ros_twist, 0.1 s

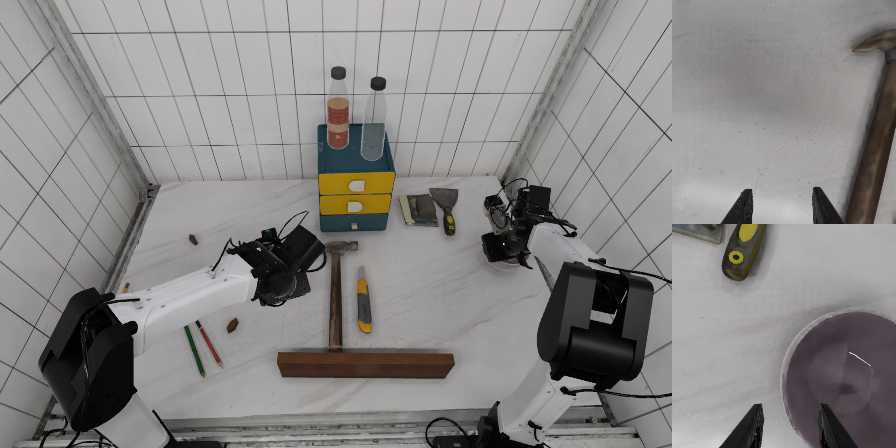R 422 -411 90, 49 -5 -87, 15 -98 14, 36. L 315 89 108, 46 4 -89, 26 -96 9, 34. Camera -93 -14 805, 64 -1 -77, -2 -100 0

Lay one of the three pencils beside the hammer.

right_twist: {linear: {x: 0.000, y: 0.000, z: 0.000}, angular: {x: 0.00, y: 0.00, z: 0.00}}
right_gripper: {position: 0.036}
left_twist: {linear: {x: -0.140, y: 0.305, z: 0.020}, angular: {x: -0.02, y: 0.40, z: 0.65}}
left_gripper: {position: 0.027}
